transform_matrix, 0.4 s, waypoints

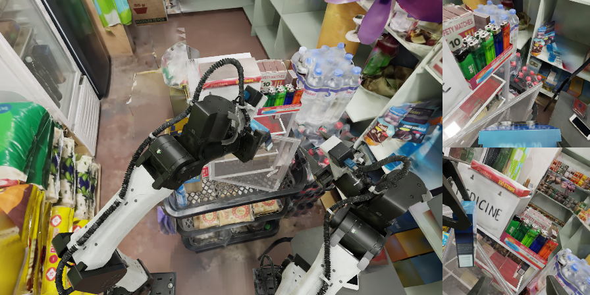R 223 -227 463, 88 48 1, 42 -78 46, 50. L 273 -109 452, 56 -72 -40, -76 -64 9, 50. Camera -84 -4 901, 57 -3 -82, -4 -100 1
right matrix: -0.234 0.423 0.875 0.223 0.397 -0.781 0.483 -0.227 0.888 0.460 0.015 0.463; gripper: 0.050
left matrix: 0.320 -0.763 0.562 0.273 -0.258 -0.641 -0.723 -0.109 0.912 0.086 -0.402 0.452; gripper: 0.050

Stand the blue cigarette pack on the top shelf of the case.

right matrix: -0.233 0.418 0.878 0.223 0.400 -0.782 0.478 -0.227 0.887 0.462 0.016 0.462
left matrix: 0.238 -0.864 0.444 0.280 -0.217 -0.493 -0.843 -0.151 0.947 0.104 -0.305 0.476; gripper: 0.046
